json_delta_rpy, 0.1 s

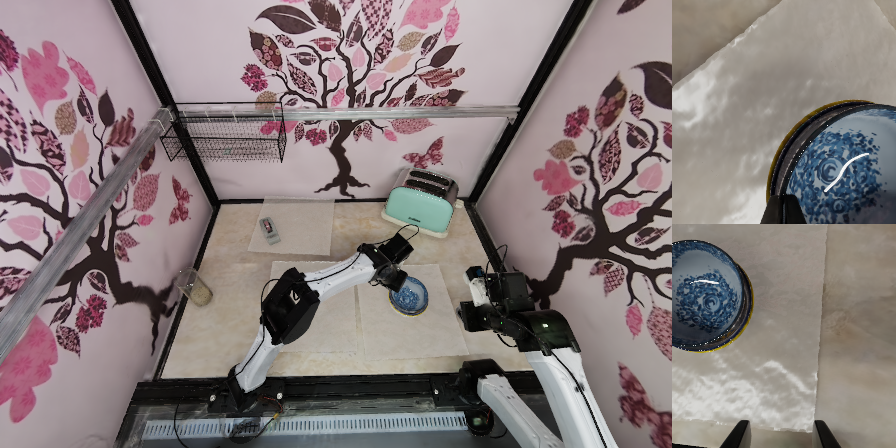R 156 -292 179, 49 5 -87, 9 -100 0, 35. L 296 -134 92, 22 -41 -88, -65 -74 19, 3. Camera -126 69 880, 65 -2 -76, -3 -100 1

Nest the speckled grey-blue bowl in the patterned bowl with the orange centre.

{"right": {"grip": 0.39}, "left": {"grip": 0.00}}
